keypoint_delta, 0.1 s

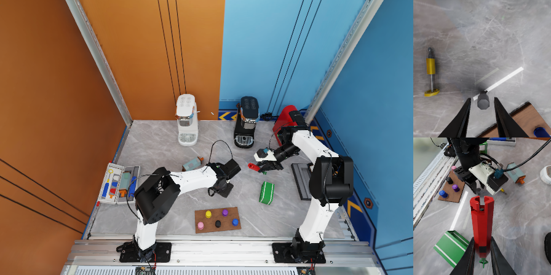R 241 740 438, -69 70 -18, -25 0 97, 24. L 71 842 380, 16 97 21, 81 -1 -58, 39. Camera 877, 0 76 64, 100 0 0

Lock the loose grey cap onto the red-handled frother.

R500500500494500522506500477 L500500500468500523532500477
